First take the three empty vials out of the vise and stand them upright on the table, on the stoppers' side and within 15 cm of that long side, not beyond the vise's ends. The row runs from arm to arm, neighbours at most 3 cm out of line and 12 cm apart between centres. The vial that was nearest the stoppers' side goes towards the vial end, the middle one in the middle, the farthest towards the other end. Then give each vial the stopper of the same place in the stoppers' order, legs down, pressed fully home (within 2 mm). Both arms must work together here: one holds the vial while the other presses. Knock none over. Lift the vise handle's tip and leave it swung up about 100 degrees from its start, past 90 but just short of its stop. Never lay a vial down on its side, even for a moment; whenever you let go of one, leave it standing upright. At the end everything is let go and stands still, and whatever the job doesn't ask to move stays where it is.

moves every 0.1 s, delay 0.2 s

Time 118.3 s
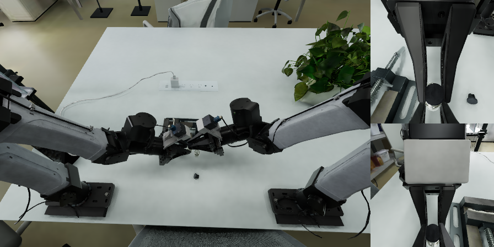C555 R503617310405529487486500599017 L502624310586549512514500401020

R500506500
R499503501
R500502500
R500502499
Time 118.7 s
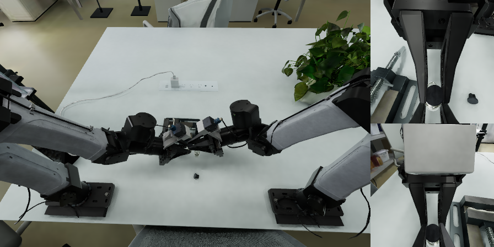C555 R503618310405529487486499599017 L502624310586549512514500401020

R500502499
R500502499
R500502499
R501502499
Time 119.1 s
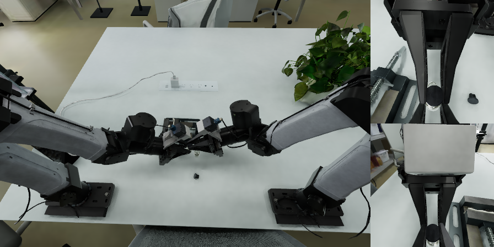C555 R502618310405528487486499599017 L502624311586549512514500401020

R501502500
R501502499
R501502499
R501502499
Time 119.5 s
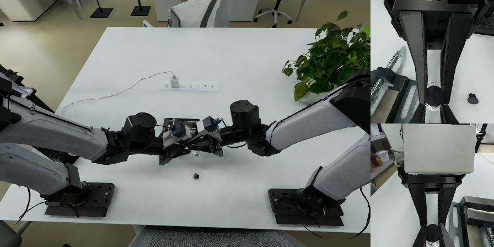C555 R502618310405528487486499599017 L502624310586549512514500401020

R501502499
hold
R501502499
R501502500
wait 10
R500502499500500499514
R500501499500500499512
R500501500500500499510
R499496502
